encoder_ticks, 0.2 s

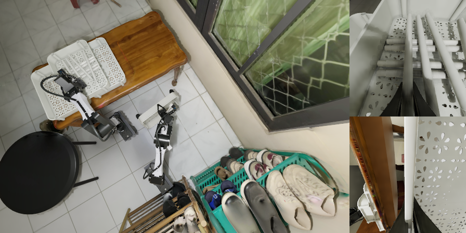R joints 42 157 69 78 -38 82, 325 209 263, 15 98 -13, 1 -14 -99, 4. L joints 96 70 55 -28 5 4, -26 588 517, 0 74 -68, 100 0 0, 16. Camera 236 -124 1402, 12 16 -98, 79 -62 0
2531,3839,2834,2934,1615,2981,4,3139,2841,2675,1724,2105,2097,16

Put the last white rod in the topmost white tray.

2535,3850,2828,2931,1608,2976,0,3152,2834,2669,1741,2091,2112,34
